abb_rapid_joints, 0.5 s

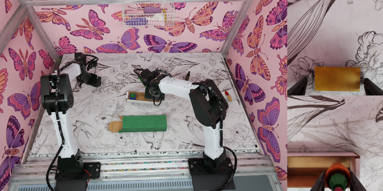R joints 39 115 81 -40 17 45, 372 -70 53, 38 -5 -92, -15 -99 -1, 35. L joints 2 130 98 -38 7 21, 509 299 16, 33 -11 -94, -34 -94 -1, 89. Camera -156 9 877, 54 -2 -84, -4 -100 0
T_ROB_R: MoveAbsJ [38.6,114.7,81.4,-39.7,16.5,44.8], vmax, fine, tool0;
T_ROB_R: g_MoveTo 35.3;
T_ROB_L: MoveAbsJ [1.6,130.4,97.6,-37.8,6.6,20.9], vmax, fine, tool0;
T_ROB_L: g_MoveTo 88.5;

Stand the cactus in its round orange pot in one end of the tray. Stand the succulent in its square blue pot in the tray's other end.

T_ROB_R: MoveAbsJ [38.7,117.1,80.3,-37.5,16.7,44.9], vmax, fine, tool0;
T_ROB_R: g_MoveTo 24.7;
T_ROB_L: MoveAbsJ [1.6,130.4,97.6,-37.7,6.6,20.6], vmax, fine, tool0;
T_ROB_L: g_MoveTo 89.0;
